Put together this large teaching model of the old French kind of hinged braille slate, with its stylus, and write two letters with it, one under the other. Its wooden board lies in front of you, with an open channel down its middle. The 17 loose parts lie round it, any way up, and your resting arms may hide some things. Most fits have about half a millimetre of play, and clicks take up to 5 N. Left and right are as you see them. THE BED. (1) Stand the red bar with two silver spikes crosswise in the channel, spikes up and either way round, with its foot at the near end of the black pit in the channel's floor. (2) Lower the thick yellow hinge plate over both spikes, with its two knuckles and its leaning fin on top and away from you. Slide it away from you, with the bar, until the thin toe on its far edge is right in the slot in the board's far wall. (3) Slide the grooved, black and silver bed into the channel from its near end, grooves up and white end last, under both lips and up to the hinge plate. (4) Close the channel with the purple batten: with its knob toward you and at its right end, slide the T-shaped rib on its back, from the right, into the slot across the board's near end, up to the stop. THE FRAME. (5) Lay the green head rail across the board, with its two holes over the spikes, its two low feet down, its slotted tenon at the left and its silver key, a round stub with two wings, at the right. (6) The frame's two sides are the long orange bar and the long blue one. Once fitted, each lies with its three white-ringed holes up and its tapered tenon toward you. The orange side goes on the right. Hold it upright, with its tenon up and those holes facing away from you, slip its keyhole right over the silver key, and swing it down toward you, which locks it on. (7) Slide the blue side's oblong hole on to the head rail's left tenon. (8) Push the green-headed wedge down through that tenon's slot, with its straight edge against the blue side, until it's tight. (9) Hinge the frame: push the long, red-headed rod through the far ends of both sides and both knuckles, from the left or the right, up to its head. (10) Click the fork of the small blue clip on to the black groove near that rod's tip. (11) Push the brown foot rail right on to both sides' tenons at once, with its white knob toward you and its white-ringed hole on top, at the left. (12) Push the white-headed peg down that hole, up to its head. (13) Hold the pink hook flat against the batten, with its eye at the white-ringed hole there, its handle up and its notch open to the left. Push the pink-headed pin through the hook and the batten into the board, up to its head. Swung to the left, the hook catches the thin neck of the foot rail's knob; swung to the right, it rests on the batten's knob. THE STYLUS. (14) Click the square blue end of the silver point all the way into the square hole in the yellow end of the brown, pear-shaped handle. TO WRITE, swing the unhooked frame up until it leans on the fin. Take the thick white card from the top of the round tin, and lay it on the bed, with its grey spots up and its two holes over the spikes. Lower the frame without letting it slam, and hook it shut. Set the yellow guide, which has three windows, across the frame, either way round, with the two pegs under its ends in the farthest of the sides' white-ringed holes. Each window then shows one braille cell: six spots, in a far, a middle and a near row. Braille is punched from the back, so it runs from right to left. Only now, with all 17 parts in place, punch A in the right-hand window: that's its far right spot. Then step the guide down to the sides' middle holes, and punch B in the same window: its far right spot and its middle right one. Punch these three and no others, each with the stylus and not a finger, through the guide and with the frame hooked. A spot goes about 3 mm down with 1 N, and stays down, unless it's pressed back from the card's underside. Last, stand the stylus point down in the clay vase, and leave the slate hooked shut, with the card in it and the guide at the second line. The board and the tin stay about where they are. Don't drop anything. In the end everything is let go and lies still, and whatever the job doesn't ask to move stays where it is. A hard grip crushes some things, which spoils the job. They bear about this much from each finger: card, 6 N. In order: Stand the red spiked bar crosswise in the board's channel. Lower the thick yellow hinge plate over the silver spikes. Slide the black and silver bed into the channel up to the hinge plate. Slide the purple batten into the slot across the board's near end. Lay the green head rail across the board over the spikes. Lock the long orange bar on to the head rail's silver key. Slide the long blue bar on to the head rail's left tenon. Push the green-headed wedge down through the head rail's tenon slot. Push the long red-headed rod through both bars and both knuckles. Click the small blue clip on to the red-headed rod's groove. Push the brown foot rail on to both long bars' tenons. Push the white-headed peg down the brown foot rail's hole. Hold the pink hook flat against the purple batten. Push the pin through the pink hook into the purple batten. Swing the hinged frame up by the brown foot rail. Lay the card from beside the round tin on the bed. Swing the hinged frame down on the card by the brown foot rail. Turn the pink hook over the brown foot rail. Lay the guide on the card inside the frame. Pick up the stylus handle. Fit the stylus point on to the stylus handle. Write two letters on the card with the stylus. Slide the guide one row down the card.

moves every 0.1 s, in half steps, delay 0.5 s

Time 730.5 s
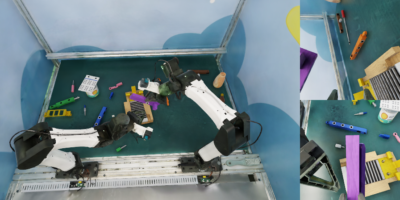C558 R494678358428569504502496600013 L492701351562538569482592465029

R554650550510472463490 L494536468424450436500
R537628558513478474490 L492538469427448438500
R526586551515486486490 L493536471431450443500
R521560540513492492490 L491534475436452449500
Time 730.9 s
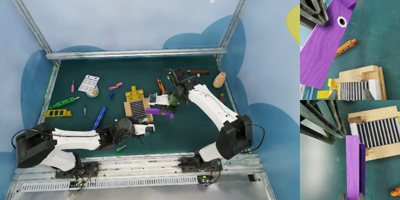C558 R512700353453588498493498600013 L494705346562542567520574435029

R513532525511494495490 L488530483449460461500
R508520513508494495490 L487526487463468472500
R505512506504496496490 L485522494476478487500
R504510502 L487518495487486495500
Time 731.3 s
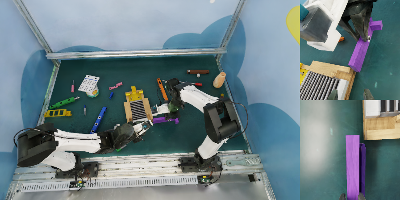C558 R519725357471595491481503598013 L495708341562545564554535423029

R506508497 L488514497494492503500
R506506495 L488514497499496506500
R508506495 L488514497501496508500
R508506495 L490514497501498508500
